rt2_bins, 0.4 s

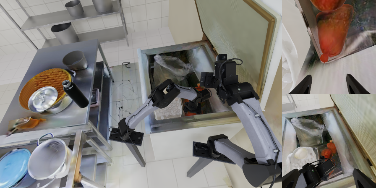R 273 -191 656, 82 2 -57, 3 -100 1, 92. L 287 -147 256, 7 -8 -99, -5 -100 8, 61. Camera -261 -17 1222, 55 23 -80, 22 -97 -13

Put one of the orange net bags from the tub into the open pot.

0 128 128 128 128 128 128 0 125 130 82 139 136 128 124
